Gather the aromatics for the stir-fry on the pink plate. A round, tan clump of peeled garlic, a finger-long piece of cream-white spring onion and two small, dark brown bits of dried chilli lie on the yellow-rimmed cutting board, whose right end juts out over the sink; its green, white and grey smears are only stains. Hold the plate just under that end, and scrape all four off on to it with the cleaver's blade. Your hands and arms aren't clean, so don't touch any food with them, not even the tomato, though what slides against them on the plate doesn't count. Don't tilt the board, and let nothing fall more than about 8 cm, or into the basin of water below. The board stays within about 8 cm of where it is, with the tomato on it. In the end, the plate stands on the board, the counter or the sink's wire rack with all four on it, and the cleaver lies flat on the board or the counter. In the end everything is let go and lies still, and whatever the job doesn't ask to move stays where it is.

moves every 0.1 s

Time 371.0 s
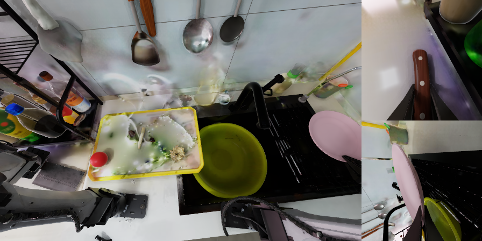C562 R635621275489548587507588452005 L342635277434573516524500597027

R467509498497486502496 L492445508506499508490
R459511497496483503496 L493438509507499509490
R453511496495481504496 L505441511509498506490
R448511496494479504496 L519449513510498501490
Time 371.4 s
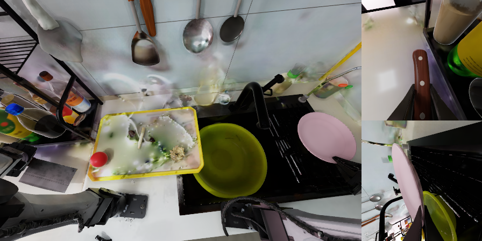C562 R628622274480549585512587453005 L341623278431570518522497597027

R443511495494479506496 L531457514511498497490
R452511495495483506496 L524468510508498497490
R450510493495484507496 L525469508509498496490
R449508492495483507496 L527469507510497496490
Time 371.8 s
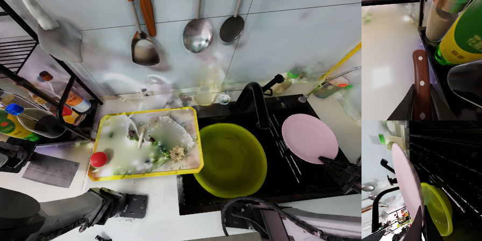C562 R617624275465550579520586454005 L352615280436573523520488597027

R442508491494481508496 L534464509512497495490
R448505492494483508496 L528465510511497497490
R448502491494483507496 L529466509512497496490
R449500490495482506496 L531468509512496495490
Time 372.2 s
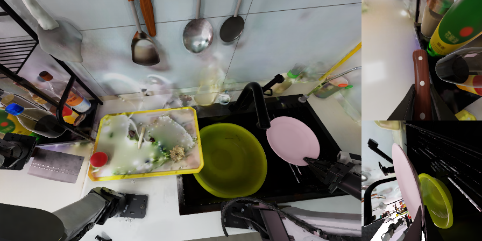C562 R606627274453550573524586456005 L362608282440575528517478596027

R444499489495480506496 L537466508513496494490
R451496489495482505496 L530468508512497496490
R451496488494482505496 L531467507512497495490
R450496488494481505496 L533469507512497494490
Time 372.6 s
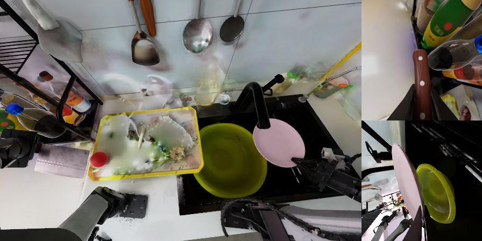C562 R596629275443551565531586459005 L372601284444576533513468594027

R445498487494480506496 L539467508513498494490
R451497486494482506496 L532470506512498496490
R454502485494482505496 L533471504512500496490
R457506485493482504496 L535473503512503497490
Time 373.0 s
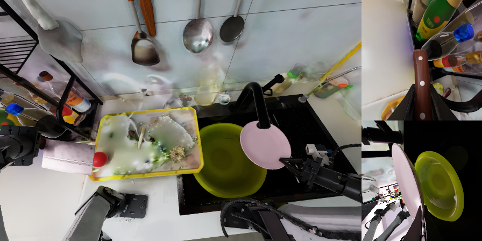C562 R586630274434551555536586464005 L382594284449576540510460591027

R455510484493480504496 L541471504513506497490
R461509484493482503496 L535472505512505498490
R464513483494482503496 L535473504512507499490
R464518482493481504496 L537474504513508499490
